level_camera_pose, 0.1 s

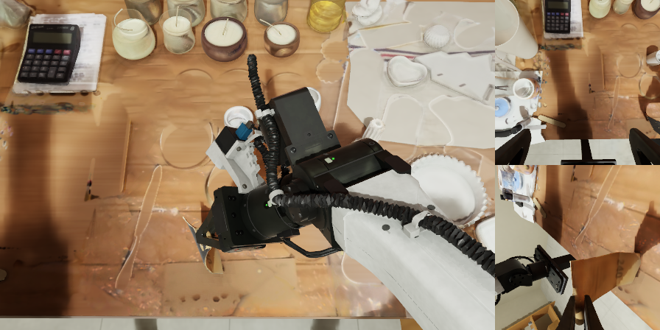R -52 489 158, -72 69 -4, 66 70 27, 8. L -323 307 241, 2 88 48, 100 -1 -1, 94. Camera 626, 0 88 47, 100 0 0
R487622289428569496566570527008 L419577310502588548600499499094

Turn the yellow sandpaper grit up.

R487622290428569497566570527005
